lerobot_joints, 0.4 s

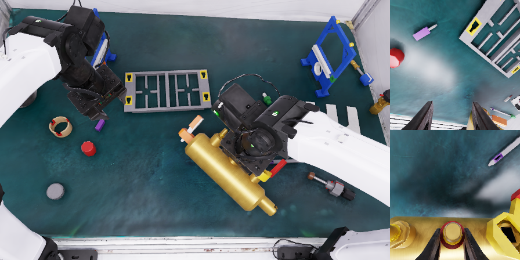R joints 44 88 65 -58 5 85, 224 -112 105, 17 5 -98, -68 -72 -15, 29. L joints -16 102 86 -67 12 -57, 332 177 139, 7 -24 -97, 64 -73 23, 45. Camera -14 21 724, 44 -5 -90, -2 -100 5
{"right_j1.pos": 43.8, "right_j2.pos": 87.7, "right_j3.pos": 64.6, "right_j4.pos": -58.0, "right_j5.pos": 4.7, "right_j6.pos": 84.7, "right_grip.pos": 31, "left_j1.pos": -15.5, "left_j2.pos": 101.6, "left_j3.pos": 86.1, "left_j4.pos": -67.2, "left_j5.pos": 12.0, "left_j6.pos": -56.8, "left_grip.pos": 49}

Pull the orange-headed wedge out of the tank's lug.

{"right_j1.pos": 50.0, "right_j2.pos": 83.7, "right_j3.pos": 62.3, "right_j4.pos": -47.7, "right_j5.pos": 17.9, "right_j6.pos": 71.5, "right_grip.pos": 0, "left_j1.pos": -8.2, "left_j2.pos": 91.4, "left_j3.pos": 78.2, "left_j4.pos": -71.5, "left_j5.pos": 23.9, "left_j6.pos": -69.6, "left_grip.pos": 49}
